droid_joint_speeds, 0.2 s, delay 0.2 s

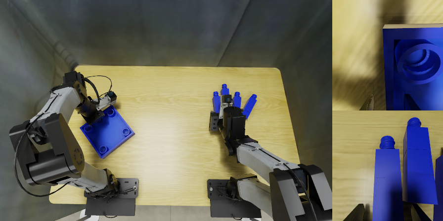R joints 10 78 15 19 6 5, 300 -195 21, 72 2 -69, 4 -100 2, 56. L joints 18 100 59 -48 0 68, 276 320 23, 0 0 -100, -77 -64 0, 37. Camera 39 25 781, 33 1 -94, 1 -100 0

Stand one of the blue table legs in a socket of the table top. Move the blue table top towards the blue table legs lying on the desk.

[0.00, 0.01, 0.01, -0.01, 0.00, -0.01, 0.86, -0.01, -0.01, 0.00, -0.01, 0.00, 0.00, 1.00]
